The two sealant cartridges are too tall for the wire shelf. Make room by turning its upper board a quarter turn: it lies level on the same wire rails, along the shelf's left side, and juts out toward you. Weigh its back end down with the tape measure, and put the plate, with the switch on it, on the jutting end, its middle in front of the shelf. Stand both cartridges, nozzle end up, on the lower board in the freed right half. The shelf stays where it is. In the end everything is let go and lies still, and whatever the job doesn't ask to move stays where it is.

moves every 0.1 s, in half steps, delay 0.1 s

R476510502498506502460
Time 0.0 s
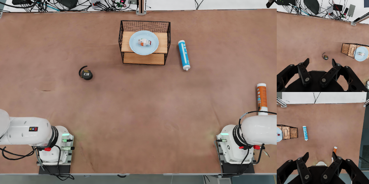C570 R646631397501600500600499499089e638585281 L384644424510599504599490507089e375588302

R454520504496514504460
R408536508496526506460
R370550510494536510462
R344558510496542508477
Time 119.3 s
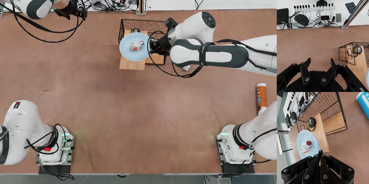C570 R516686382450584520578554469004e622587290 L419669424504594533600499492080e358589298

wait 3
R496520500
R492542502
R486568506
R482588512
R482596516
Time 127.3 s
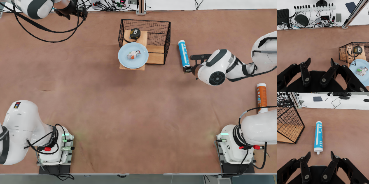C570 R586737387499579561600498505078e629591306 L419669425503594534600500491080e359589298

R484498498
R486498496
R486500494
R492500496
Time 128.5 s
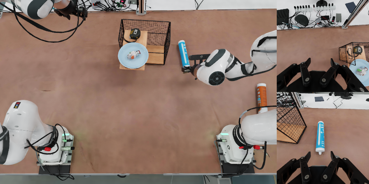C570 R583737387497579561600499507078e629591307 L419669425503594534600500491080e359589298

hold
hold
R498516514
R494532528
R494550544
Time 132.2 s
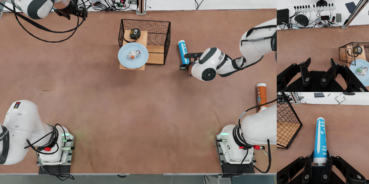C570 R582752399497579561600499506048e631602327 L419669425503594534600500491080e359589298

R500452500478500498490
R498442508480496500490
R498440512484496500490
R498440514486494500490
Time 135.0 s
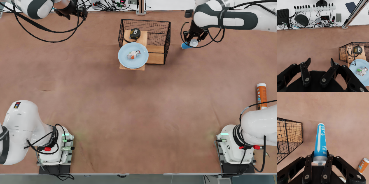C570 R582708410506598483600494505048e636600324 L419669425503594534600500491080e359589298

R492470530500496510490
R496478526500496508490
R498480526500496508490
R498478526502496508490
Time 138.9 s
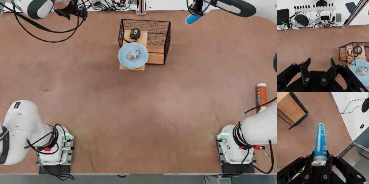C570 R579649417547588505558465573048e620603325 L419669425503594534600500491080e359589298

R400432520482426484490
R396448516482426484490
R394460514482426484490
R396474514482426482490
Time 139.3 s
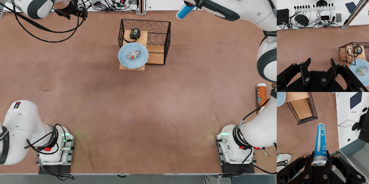C570 R566636419551584520524464590048e609608326 L419669425503594534600500491080e359589298

R398482514484426482490
R402496516484426480490
R404504520486426480490
R410516522486426480490
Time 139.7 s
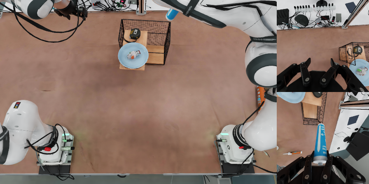C570 R552632420549581533488469594048e601611325 L419669425503594534600500491080e359589298

R414524522488426480490
R422536522488428478490
R432544520490428476490
R446548518492430474490e534468486
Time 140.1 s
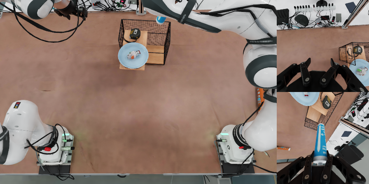C570 R539635423541580544455476586048e600611324 L419669425503594534600500491080e359589298

R458550518492432474490e540462484
R472554514494436474490
R480560508492440474490
R488566506492442476490
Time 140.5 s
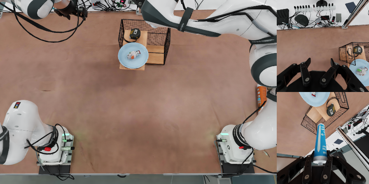C570 R531642427533577554428483568048e604609324 L419669425503594534600500491080e359589298

R492570504490444478490
R496574504490446480490
R500574502490450480490
R504570502492454482490
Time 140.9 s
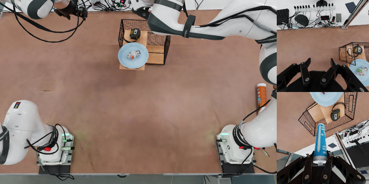C570 R528651430525576560412492547048e610605323 L419669425503594534600500491080e359589298

R506566502494458482490
R506544498496470486490
R508522494498480490490
R506504494498488492490
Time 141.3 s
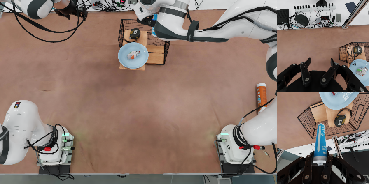C570 R527661431519576562405498532048e614604324 L419669425503594534600500491080e359589298

R504494494500490494490
R504492496500492494490
R506494496500494496490
R506498498500496496490
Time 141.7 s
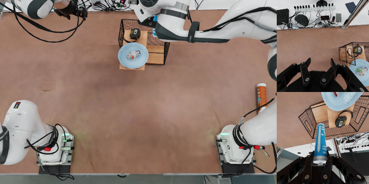C570 R527661431519576562404500529048e615603323 L419669425503594534600500491080e359589298

R506500500
R504502500
hold
hold
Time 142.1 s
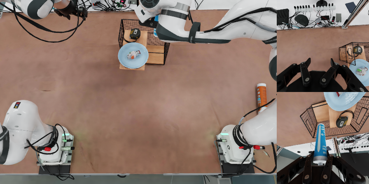C570 R528661431519575563404501527048e615602322 L419669425503594534600500491080e359589298

hold
hold
R496500496
R496500496
R496500496
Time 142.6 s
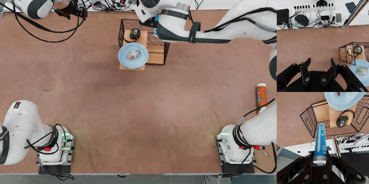C570 R529661431519575563404501527048e615602322 L419669425503594534600500491080e359589298

R496500498
hold
hold
hold
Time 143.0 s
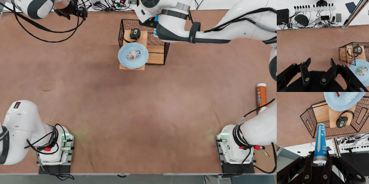C570 R528661430519576563404501527048e615602322 L419669425503594534600500491080e359589298

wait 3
R496516502
R494534504500498500490
R490558504
R488580506
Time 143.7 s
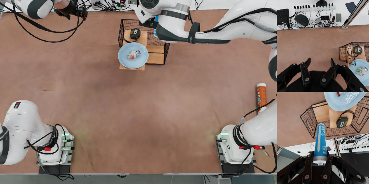C570 R528662431519576563404502527048e615603322 L419669425503594534600500491080e359589298

R488600508
R488612512
R488614516
R488614518506500502490
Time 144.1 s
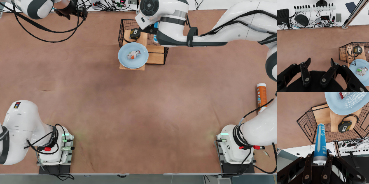C570 R528674430519577561404503527048e614604324 L419669425503594534600500491080e359589298

R486612516506500502490
R486610516506500502490
R484606512506498502490
R484602512506498502490
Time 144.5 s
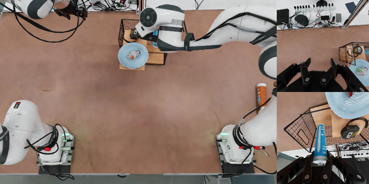C570 R528689432520577561404503527048e613608329 L419669425503594534600500491080e359589298

R484584508506498502490
R486566504506500504490
R486548502508500504490
R486538500508498504490
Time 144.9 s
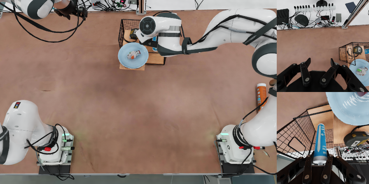C570 R528701432520577560404503527048e612612332 L419669425503594534600500491080e359589298

R486526500508498502490
R488520500506498502490
R488516502506498502490
R488514504506498502490
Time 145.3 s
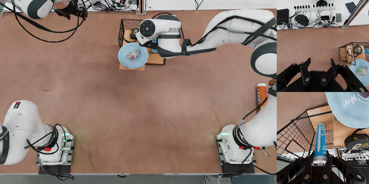C570 R528703432519577561404503527048e611613332 L419669425503594534600500491080e359589298

R488514504506498502490
R488514504506498502490
R488514502
R490512500
R494506498
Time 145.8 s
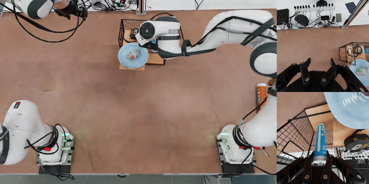C570 R527704432519576563404502527048e611614333 L419669425503594534600500491080e359589298

hold
R500494500
R502494502
R504494502
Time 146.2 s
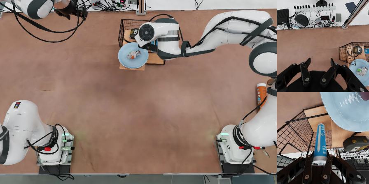C570 R526705432518576563403501526048e611614334 L419669425503594534600500491080e359589298

R506496504
R506496504
R504496502
hold
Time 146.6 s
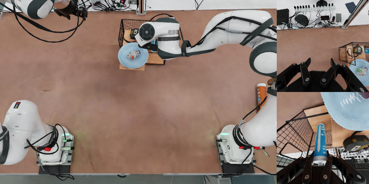C570 R526705432518576563404501526048e611614334 L419669425503594534600500491080e359589298

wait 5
R502502500
R502504500
R502508500
R502510500
R502510500
R502512498
R502512498500500500518
R502512498500500500518
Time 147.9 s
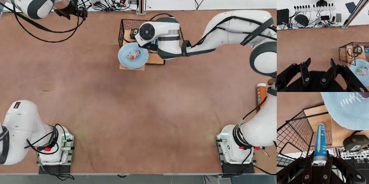C570 R526705432518576563404501526048e611614334 L419669425503594534600500491080e359589298

R502512498500500500518
R502512498500502500515
R502512496
R502512496
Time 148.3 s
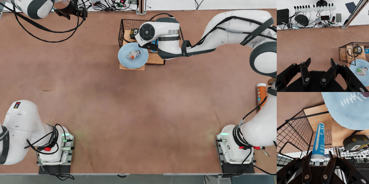C570 R526705433518575563403501526066e611614334 L419669425503594534600500491080e359589298

R502512496
R500512496
R500510498
R498506498
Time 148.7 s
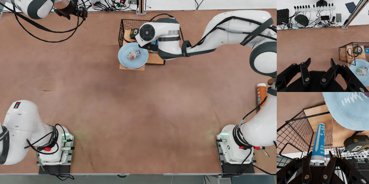C570 R527706432518575563404501527066e611614334 L419669425503594534600500491080e359589298

R496504500
R496502500
R492482488
R488462474
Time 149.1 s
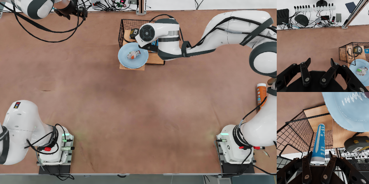C570 R527706432518576563404501527066e611614334 L419669425503594534600500491080e359589298

R486440458
R486418446
R492404434
R498402424
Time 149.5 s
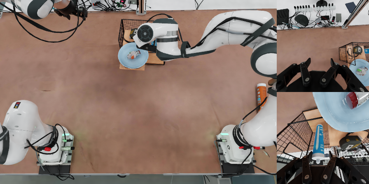C570 R523701429517575564403499526066e611612332 L419669425503594534600500491080e359589298

R520394406494516496500
R540390392492530494500
R572394382490548498500
R594402376490562502500
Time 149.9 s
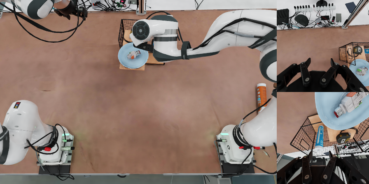C570 R523687418522576561406500535066e611606324 L419669425503594534600500491080e359589298

R618430380490568508500
R636456388492570512500
R652486396492570516500
R666504402490570518500
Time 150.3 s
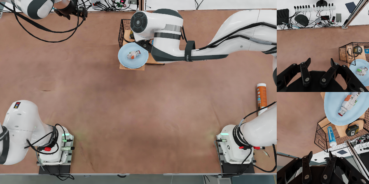C570 R536676402537580548423497564066e614598314 L419669425503594534600500491080e359589298

R676518404490572520512
R678524404492570522512
R674530408496570524512
R674534410498568522500
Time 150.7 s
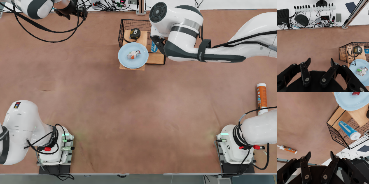C570 R559680391542586527452496588077e620591301 L419669425503594534600500491080e359589298

R674536412498568522500
R670540412498568522500
R666542414498568522500
R662542416498568522500
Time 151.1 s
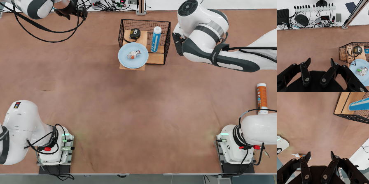C570 R584686379540591509486497599078e623586283 L419669425503594534600500491080e359589298

R658544416498566522500e516502386
R654546418498566524500e516506398
R648546418498566524500
R640546416498566524500
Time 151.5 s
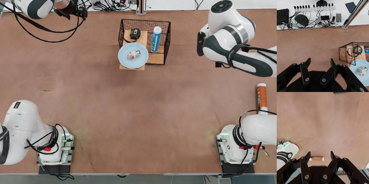C570 R609693369533594492520501598078e626586270 L419669425503594534600500491080e359589298

R636546416498566522500
R636544416500566520500
R636544418500566520500
R634542418500568518500
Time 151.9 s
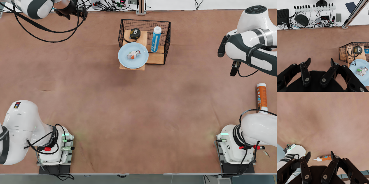C570 R632700358521595478551508586078e628586264 L419669425503594534600500491080e359589298

R632542418500568518500
R630540420502568516500
R626540420502570514500
R626540418502570512500
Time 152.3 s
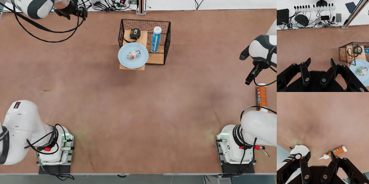C570 R655707345506595470576515563078e628587262 L419669425503594534600500491080e359589298

R628542416502570508500
R630546414502570504500
R626556412500572502500
R618564410500574500500
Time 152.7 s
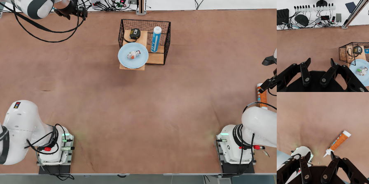C570 R674712332491595471593519531078e629586264 L419669425503594534600500491080e359589298

R600582414500572500500
R584596418500570500500
R558596434500558500500
R538592448498548500500
